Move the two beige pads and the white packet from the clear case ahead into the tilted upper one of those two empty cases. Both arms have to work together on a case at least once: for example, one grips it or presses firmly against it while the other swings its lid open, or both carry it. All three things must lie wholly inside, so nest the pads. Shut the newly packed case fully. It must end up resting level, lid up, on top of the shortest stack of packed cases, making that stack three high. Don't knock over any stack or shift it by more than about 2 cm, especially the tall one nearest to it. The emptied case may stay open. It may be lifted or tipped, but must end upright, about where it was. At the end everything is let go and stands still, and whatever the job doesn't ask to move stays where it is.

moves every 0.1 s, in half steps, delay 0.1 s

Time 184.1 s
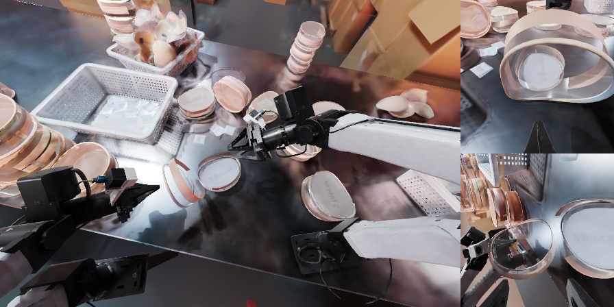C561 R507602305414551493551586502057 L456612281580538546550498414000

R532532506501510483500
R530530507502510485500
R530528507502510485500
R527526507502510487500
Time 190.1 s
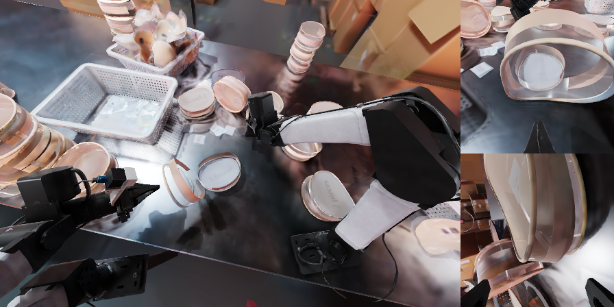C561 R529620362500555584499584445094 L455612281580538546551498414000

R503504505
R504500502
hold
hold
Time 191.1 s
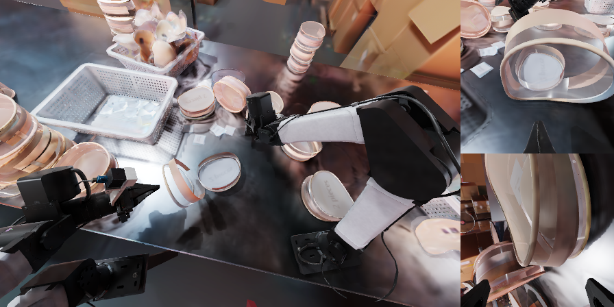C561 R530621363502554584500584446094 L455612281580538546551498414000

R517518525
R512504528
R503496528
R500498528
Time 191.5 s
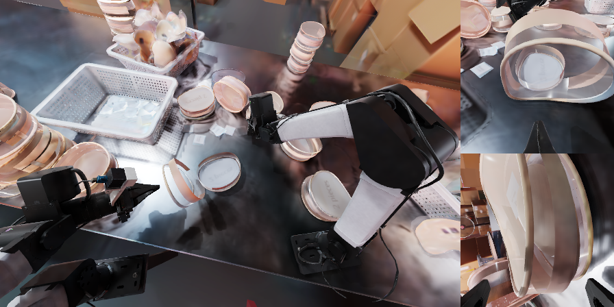C561 R534624367505554584499584446094 L455612281580538546551498414000

R501504525
R500508516
R501508509
R501502502
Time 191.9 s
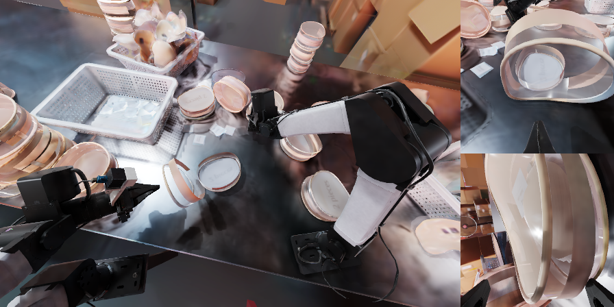C561 R534623371504553585499585447094 L455612281580538546551498414000

R500494500
R501476502
R504458502
R510432505498500501500
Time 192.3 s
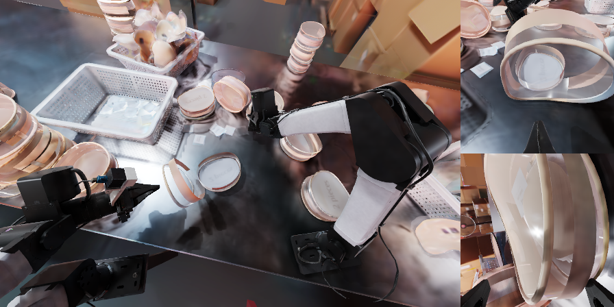C561 R534623371504554584500584446094 L455612281580538546551498414000

R516404507504500502500
R522382513507498503500
R526374517509498504500
R534378526510498501500
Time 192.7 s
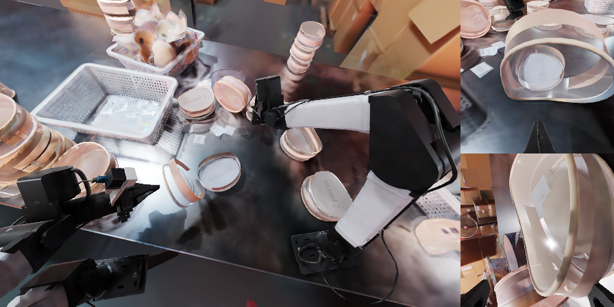C561 R537609374505553585499585447094 L455612281580538546551498414000

R540388532510496501500
R547396535509494499500
R552400539509492499500
R551414542507492500500
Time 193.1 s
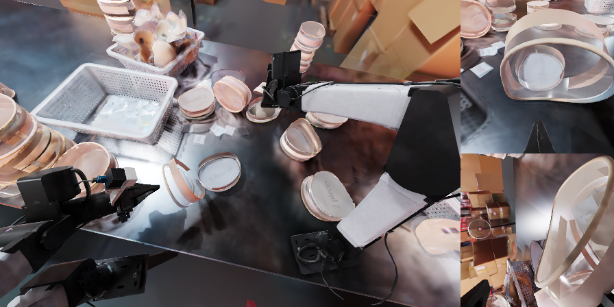C561 R545596381507547588498588453094 L455612281580538546551498414000

R547426544505492501500
R538444540504490502500
R536466544500490500500
R539490549497488499500
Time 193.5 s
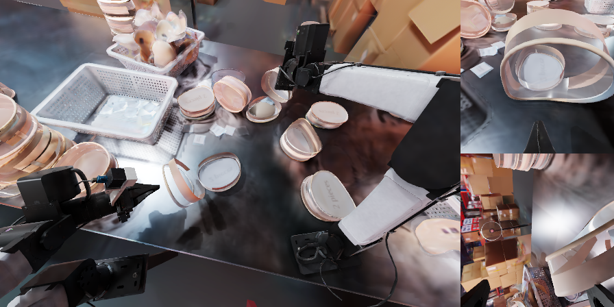C561 R555582390508541591497591459094 L455612281580538546551498414000

R536506548493490500500
R539518549491490501500
R538524552489490502500
R533526550489488502500
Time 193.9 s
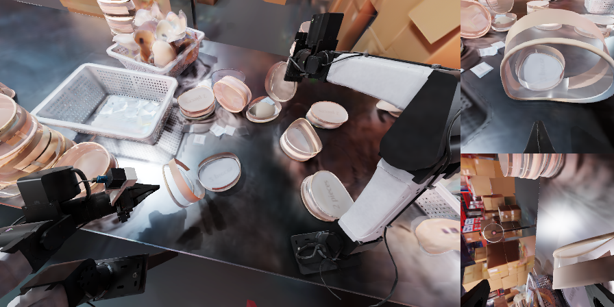C561 R564580399508541591498591459094 L455612281580538546551498414000

R534538549488490503500
R534548549485490502500
R525546541485490502500
R525554541483490503500
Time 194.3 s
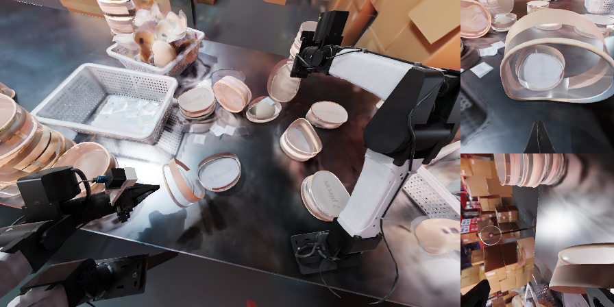C561 R573584409508543590498590457094 L455612281580538546551498414000

R525562538481490504500
R520554533483490503500
R505536501486492504500
R492514472488492503500
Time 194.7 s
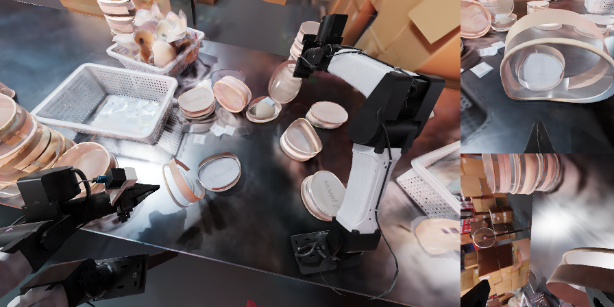C561 R579590416507548587498588452094 L455612281580538546551498414000

R482476439492490502500
R481444411496490500500
R477422411502482487500
R473414425506474475500
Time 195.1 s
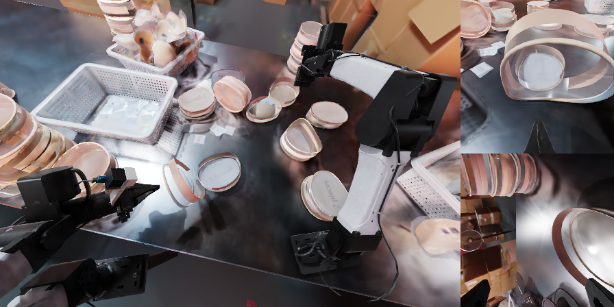C561 R580595407507556583499583444094 L455612281580538546551498414000

R471448445504468465500
R468490459499464459500
R467514464494464455500
R468514466495464454500
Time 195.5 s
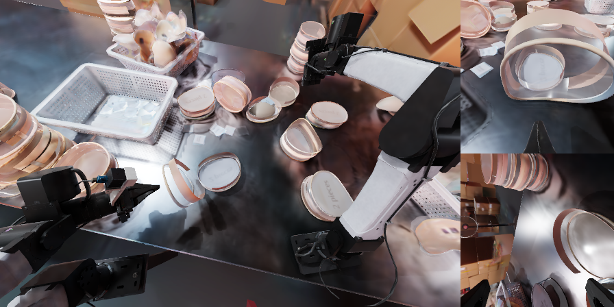C561 R578590399506556583523580445094 L455612281580538546551498414000

R469498465498464454500
R474482464503464454500
R476472468504464453500
R478476467506464452500
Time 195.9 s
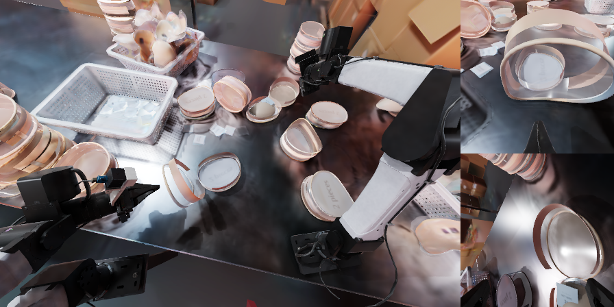C561 R576595394505559581546570446094 L455612281580538546551498414000

R476484468504464453500
R475490466502466452500
R476490468502466452500
R478488467502466452500
